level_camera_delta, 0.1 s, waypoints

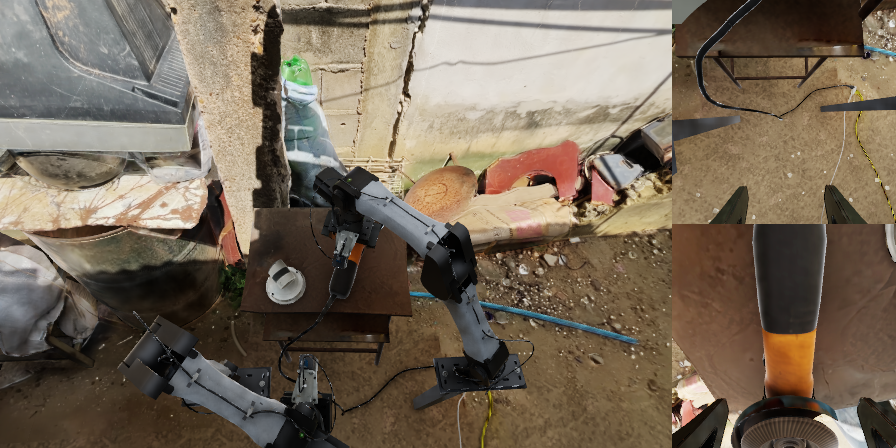R 24 857 463, 0 100 3, -96 -1 30, 91. L -65 900 86, 13 90 42, 99 -12 -6, 55. Camera 983, -2 86 51, 100 2 0

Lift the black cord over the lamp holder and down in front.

R501479503504500504501 L503493499499499497501
